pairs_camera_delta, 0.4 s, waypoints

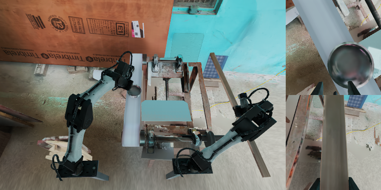R 627 86 1053, 2 -17 99, 99 -11 -4, 34. L -95 -66 1018, 22 9 97, 88 41 -24, 34. Camera 1804, 2 -51 -86

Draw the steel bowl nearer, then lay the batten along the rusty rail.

R: position x=-29 y=+38 z=+60 rotation rx=+4.0 ry=-7.4 rz=+1.3 grip=-34 | L: position x=-8 y=+12 z=+10 rotation rx=-2.5 ry=-2.4 rz=-0.3 grip=+1
